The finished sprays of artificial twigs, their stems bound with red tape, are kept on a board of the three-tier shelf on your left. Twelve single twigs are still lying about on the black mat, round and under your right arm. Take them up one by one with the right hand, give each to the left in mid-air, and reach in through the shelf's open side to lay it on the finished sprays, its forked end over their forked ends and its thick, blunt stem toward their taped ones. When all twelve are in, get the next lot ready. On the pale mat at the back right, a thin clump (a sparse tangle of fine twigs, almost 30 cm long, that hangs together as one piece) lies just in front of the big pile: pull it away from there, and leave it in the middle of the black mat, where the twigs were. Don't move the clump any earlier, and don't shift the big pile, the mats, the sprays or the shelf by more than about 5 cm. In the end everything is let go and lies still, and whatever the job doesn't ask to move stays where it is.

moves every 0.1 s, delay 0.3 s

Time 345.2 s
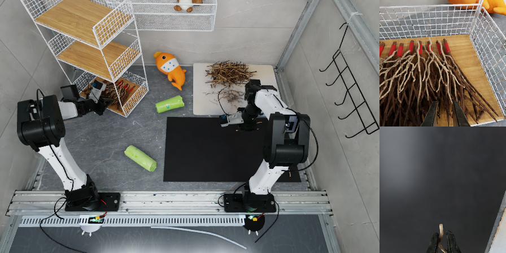C559 R550705367489599500512502599008 L403708406551552569581498442017

R452477507499564503492 L543473442507512502507
R451477509500565504492 L556478443507512502505
R451479510500565505492 L565481444508512503506
R452482509499565506492 L563484446508510503500
R452484509499565507492 L557487449508506503505
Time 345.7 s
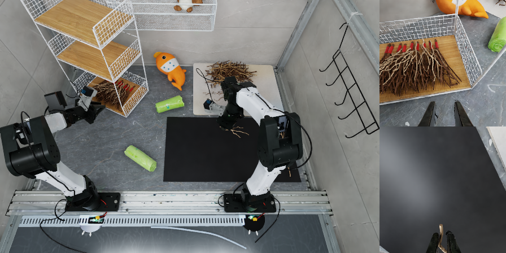C559 R531701368490599504573504568008 L413695385555548569576507435025

R452483510500564507492 L553491451507503503500
R451482510500564508492 L551494452506501502505
R451481510500564508492 L549496454505499502500
R452481509500564509492 L545499456504497502500
R454482508500564509492 L541503458502495502500
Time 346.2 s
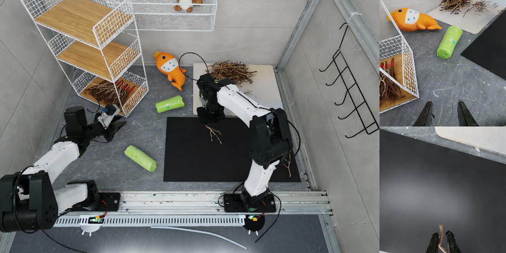C559 R514699371491599509599508511008 L438690365563543565564518426031

R455482507500562510492 L528508467500492502500
R456483506500561510492 L517510478499489503500
R463483505500553509492 L500510494499487503500
R471485504500546508492 L491509504499487502500
R484487501500532505492 L487507508500489501500
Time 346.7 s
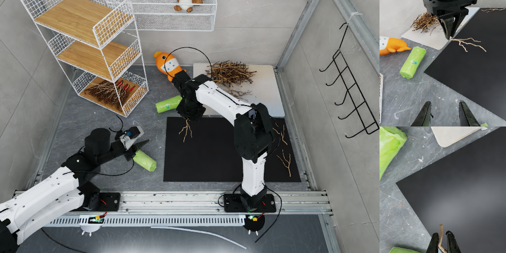C559 R495696375491598515581516444008 L461686345570539560555524420032

R494489499501520503492 L490506505500493501500
R498490498501511501492 L493506502500496500500
R498490498501506501492 L494506501
R498490498502504501492 L496505500
R497489498502502501492 L498501501
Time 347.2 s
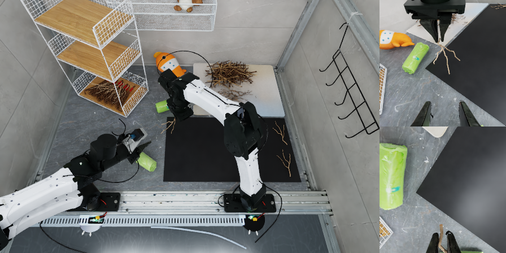C559 R488694376492598518554520418008 L459688345562541567563525426032

R497490499 L499498501
R498490500 L500497501
R499493500 L500497501
R500495500 L500498501
R500496500
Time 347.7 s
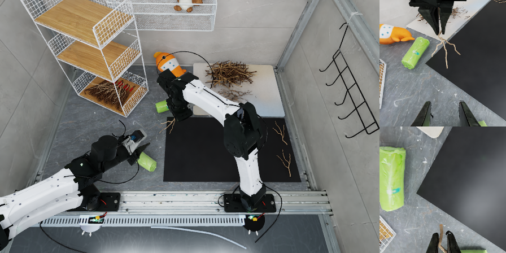C559 R488693376492598519552520417008 L458690345561542567563525426032

R500496500 L501499500
R500496500
R500496500
R500496500
R500498500
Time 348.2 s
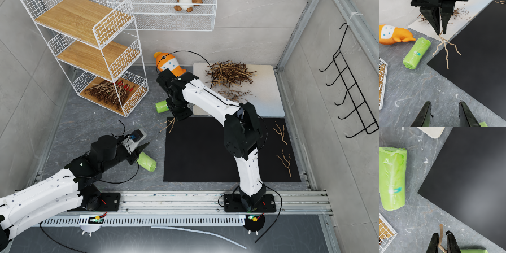C559 R488693376492598519551520417008 L458690346561541567564525427032

hold
hold
hold
L512505508500498499500
L523509517501496498500
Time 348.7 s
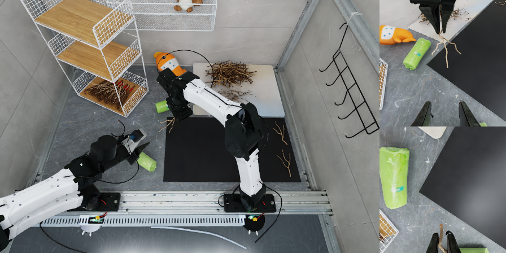C559 R488692376492598520551521417008 L458689346561540568564525427032

L531509526501496497500
L534504531502496496500
L531486531506496493500
L532469531509497490500
L524467522509498490500
L515477513506499493500
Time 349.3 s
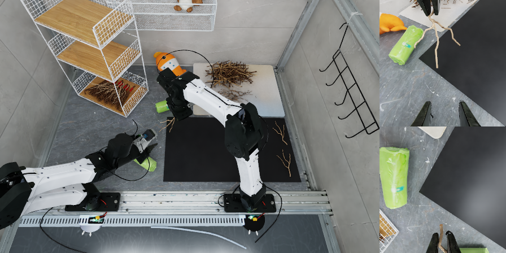C559 R488692376492598520551521417008 L466701352556549566564524427032

L508486506503499496500
L506490504502499497500
L506492503
L506493503
L505494503
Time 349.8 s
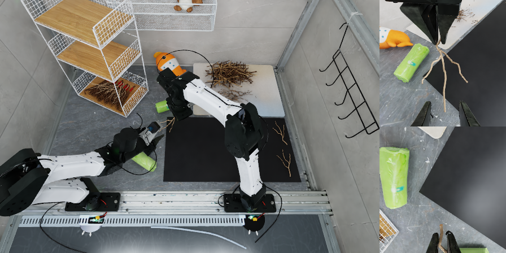C559 R488692376492598520551521417008 L471695357559541570566525429032

L503496502
L501498501
hold
hold
hold
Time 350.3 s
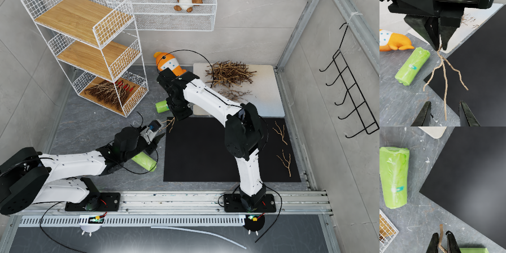C559 R488692376492598520552521417008 L472693358559538571568524430032

L500500499500501501468
L500500499500501500468
L500500500500501500486
hold
hold
hold
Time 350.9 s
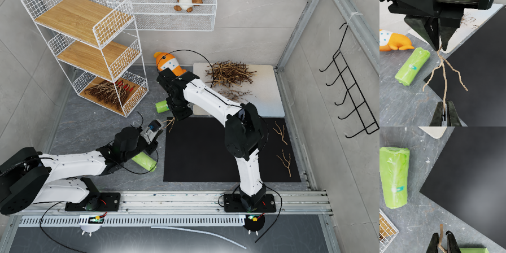C559 R488692376492598520552521417008 L472693358559538571568524430004

hold
hold
R500501500500500500520
R500500500500500500520
R500500500500500500516
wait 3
R508488501
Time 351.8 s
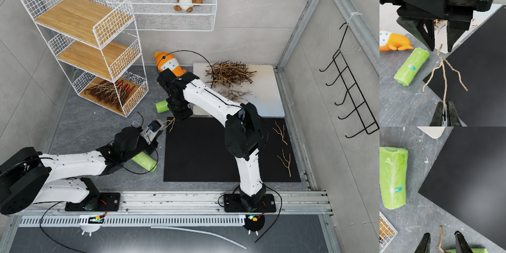C559 R488692375492598519552521417026 L472693358560539570567524430004

R517477501
R534476494503496499500 L488500495499499500497
R548477488505492498500 L476500491499498500497
R563491477507487496500 L452503493498496500497
R569504474509483494500 L434513496495494501497
R571513474511480493505 L423522497492493502497
R570514477513479492505 L425527492489495502497
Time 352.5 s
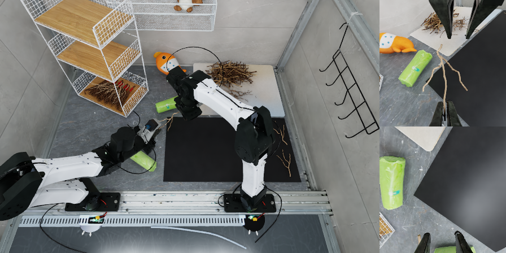C559 R505687368493598521558521421026 L463688358558533574571523434004

R568512480514478492500 L434530482488498502497
R567511481514477492500 L442532475486500500497
R568512481514476490500 L453534467485502498497
R568513479513475489500 L460533464484502496497
R567514477512474489505 L464533468484503493497
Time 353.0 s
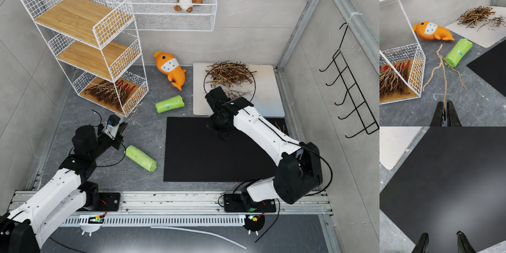C559 R534692354496596529573523436031 L431687361543531585584522450004

R566514476510473489505 L465528473486503491497
R564515475510471488505 L460519491489504489497
R562515474509468487500 L457509506494506489497
R559515474509465487500 L457504524499507491497
R558514475510462487500 L457499535503507495497
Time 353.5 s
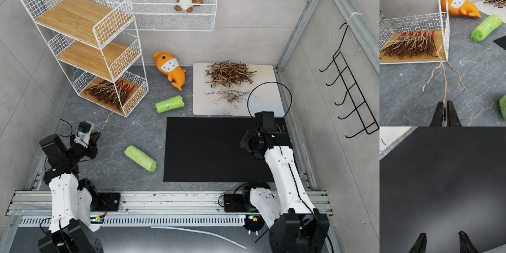C559 R567698341504591542584520450036 L404696354531543585591511461004

R561514475511461486500 L466494537505506498497
R566515475513460485500 L472492536505504499497
R561511481515463484500 L487494521504503498497
R558504487516466482500 L500498508502503497497
R542495499515473482500 L507499500501502496497
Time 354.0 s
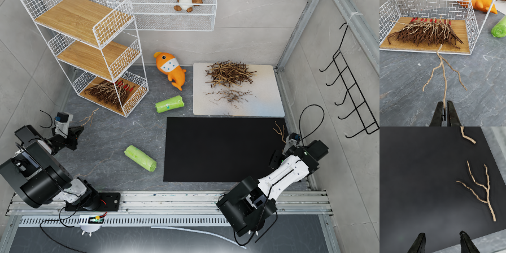C559 R593707325501589545594514470037 L384699368537544582591502458004

R521489509512480484500 L508500498500502495497
R507489512509487490500 L509501498499502495497
R504491510507493495500 L509502497498502494497
R503492509507496498500 L509502497498502494497
R503493508506498499500 L508503497498502495497
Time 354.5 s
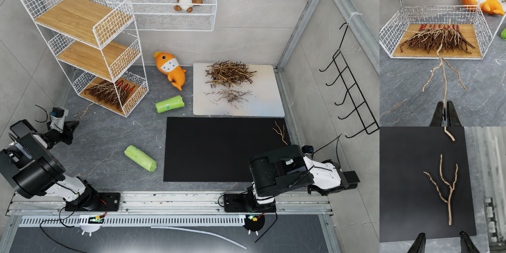C559 R605709321501585552600503494037 L383698370537543583590505457004

R503494507505499500500 L506503498498501496497
R502497504503500501500 L504503498498500497497
R501499502 L502503499
L501503499
L500502499
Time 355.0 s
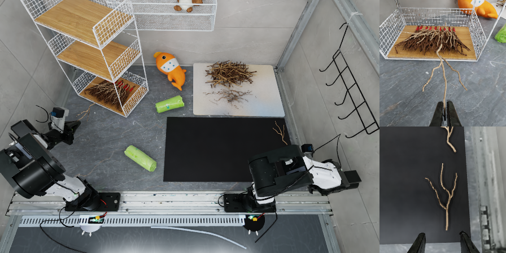C559 R606707323501582557600500498037 L385697369540542582590500456004

L500502499
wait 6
R501506501500501498500 L503502513499501501497
R503512502500501496500 L506503526
R505524504500501493500 L511505549497501502497
R504533505499501493500 L508502567497498505497
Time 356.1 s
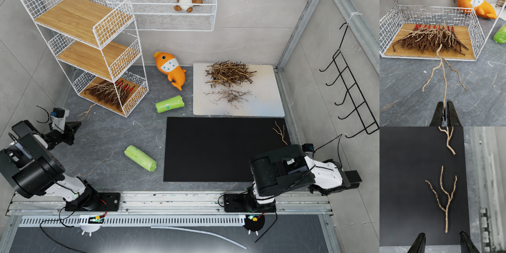C559 R607707324502582557600500497037 L387699370542542580589497454004

R504535504499500494500 L505498581497496507497
R507532502499501494500 L502496587498494507497
R508524500499501494500 L500499583499493506497
R506519499499501495500 L500504577499493505497
R504512499498500496500 L498508557499493504497
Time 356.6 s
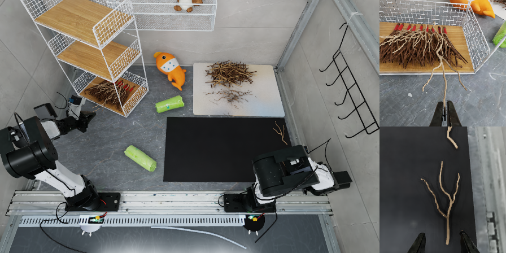C559 R606717325504581558600497497037 L397703391549549573585493448004

R501508499498500498500 L496509541501493504497
R499506498 L494508526502494504497
R497506498 L493506522503495504497
R496506498 L492499519504496504497
R496506498 L491498515503495504497
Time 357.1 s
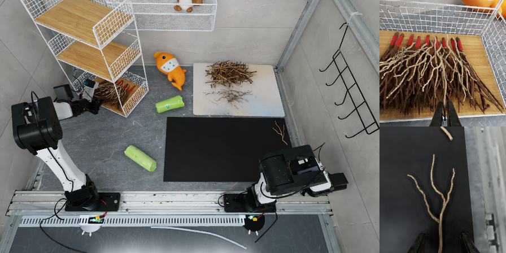C559 R609721325508581558600493496037 L400710410546553571586492450004

R496505498498500500492 L490498511502495504514
R497504499499500500492 L490498511502495504513
R498502499499500500495 L491498510502496503510
R499502499 L492496510503497503500
R499502499 L494494509503497503500
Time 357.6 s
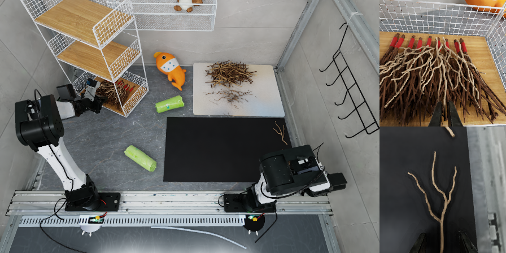C559 R608722325507581558600494496030 L400711412545553572587493451016

R499502499 L495493508503498502500
R499502498499500500479 L498495505
R499502498499500500479 L500497503
R500501498499500500489 L501499500
R502501498
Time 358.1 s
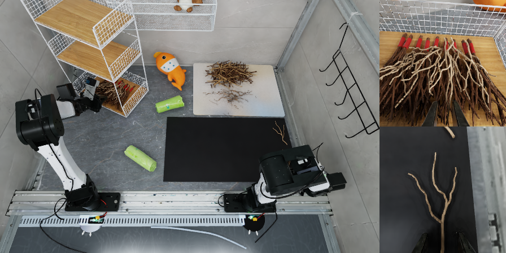C559 R607722325507581558600494496015 L398710414541552574589496454016

R502501498
R502500499
R502500499499500499490 L495494489
R502500499499500499490 L489488478
L489478460501502500500
L490467444501504501500
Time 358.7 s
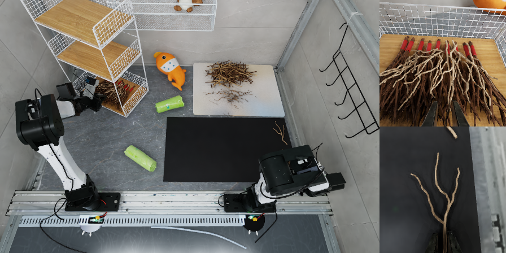C559 R608722325508581558600493496004 L398710414541552575589496454016

R498486500 L509463440504509502500
R497472500 L529466440505513503500
R488454505497494498496 L552477441504517503507
R478442512497488498496 L565484442504519503507
R455448521494477498496 L571487444505519503507
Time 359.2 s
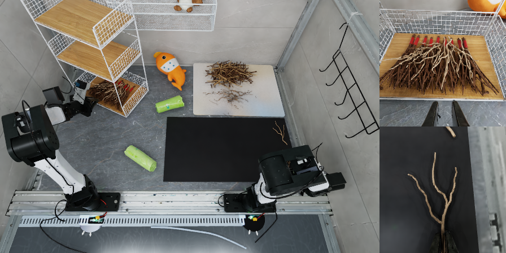C559 R608719324510583555600491496004 L397698396542550576587503451017

R435460524490471499496 L569488444506517503500
R419477526487464501496 L564491444506515502500
R416485524486462500496 L561493445505512503500
R419487523487462501496 L557498445504509503505
R423487524488463500496 L555501445503507503505
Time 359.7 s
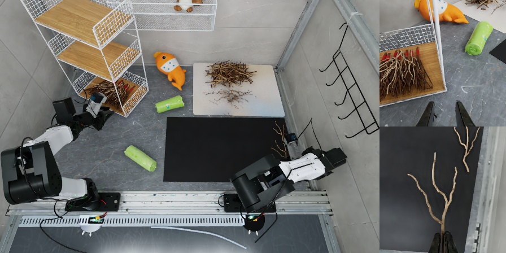C559 R593703333501588547593483531004 L423691377556546569573512433025

R426485526491463501496 L549505447502504502505
R427485528493464503496 L545508450501502502500
R427486529495464505496 L533510461500498502500
R425484531497462507496 L523512471499495503500
R423482532500461511496 L505512489498491503500
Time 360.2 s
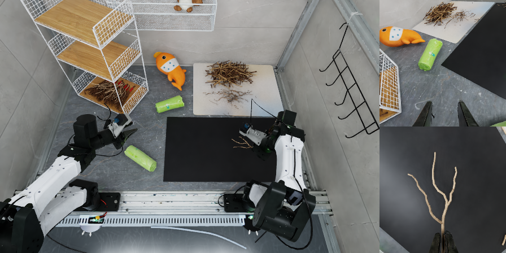C559 R561700344481595524555490583004 L451686354569539561556523421031

R420481533501459514496 L493512501497490503500
R416481530502457518496 L487512506497490503500
R414480528503455520496 L489510504498493502500
R413479526505454523496 L491509502498495502500
R413479524505454525496 L493508501499497501500
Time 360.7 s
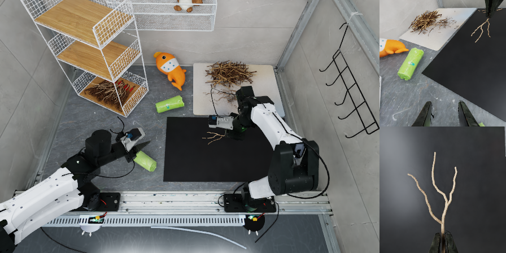C559 R532698359468595505505496600004 L459686346569538561556525421031

R414479521506455527496 L495508500
R415478519506455529496 L496505500
R427479512505462527496 L498501500
R439479506504468525496
R463482495500479518496
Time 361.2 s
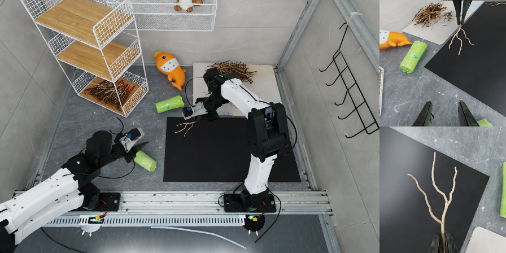C559 R501695374451587489452484586004 L457689346566542562558524422031

R478483491498488514496
R488485488496494510496
R491487489495496508496
R491487490495497508496
R491487491495498507496
